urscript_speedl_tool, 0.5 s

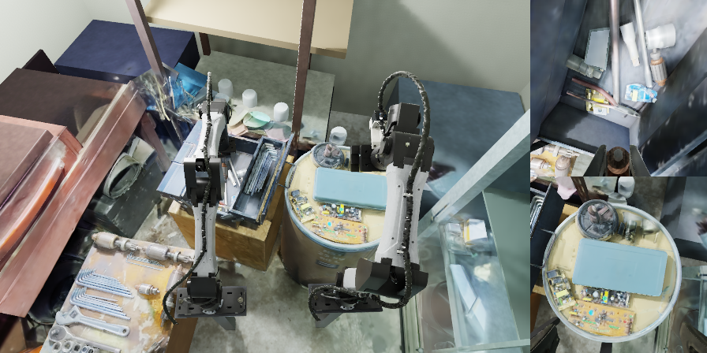R 270 680 471, 1 87 50, 100 -1 0, 93. L -165 930 649, -4 100 -7, 99 4 13, 19. Camera 1135, -1 85 53, 100 1 0

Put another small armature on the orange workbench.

speedl(in_tool([0.000, 0.000, 0.000, 0.00, 0.00, 0.00]), a=5) # right
rq_move(0) # right
speedl(in_tool([0.000, -0.001, -0.006, 0.00, 0.01, 0.01]), a=5) # left
rq_move(237) # left
